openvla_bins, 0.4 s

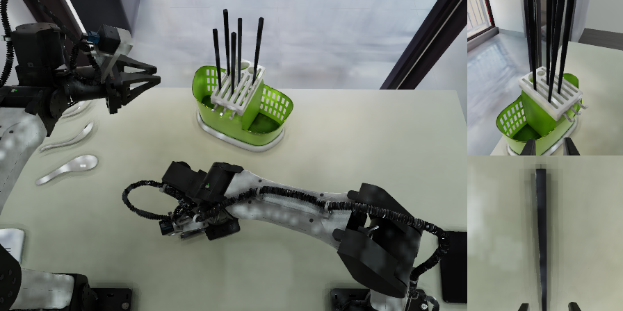R -37 138 790, -6 34 94, -31 -90 31, 28. L -150 -147 664, 90 -21 38, 36 85 -39, 20. Camera 840, 1 -41 -91

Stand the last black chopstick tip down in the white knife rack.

129 128 128 128 128 127 75 124 129 126 127 125 127 56
